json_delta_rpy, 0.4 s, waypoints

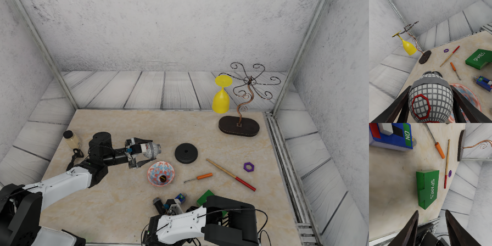R 129 -132 83, 60 -54 -59, 44 -39 81, 50. L 328 62 212, 38 -90 -22, -85 -24 -47, 64. Camera -131 -80 895, 66 2 -75, 2 -100 -1

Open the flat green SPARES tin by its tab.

{"right": {"position": {"x": 15.0, "y": -11.8, "z": -28.4}, "rotation": {"roll": 1.3, "pitch": 0.1, "yaw": -2.0}}, "left": {"position": {"x": 0.0, "y": 0.0, "z": -0.2}, "rotation": {"roll": 0.0, "pitch": 0.2, "yaw": 0.0}, "grip": 0.56}}
